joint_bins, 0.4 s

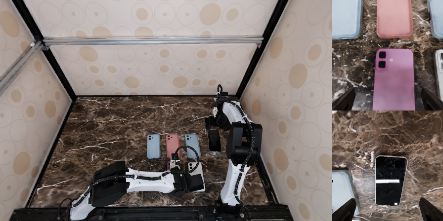R joints -5 117 95 -63 1 -3, 408 -345 89, 8 -2 -100, -3 -100 2, 94. L joints -78 127 93 -51 -36 -78, 178 -98 41, 59 6 -81, 1 -100 -6, 94. Camera -130 -54 900, 64 -2 -77, -1 -100 1

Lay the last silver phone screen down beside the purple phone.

127 134 131 127 128 131 254 128 127 131 125 128 128 255
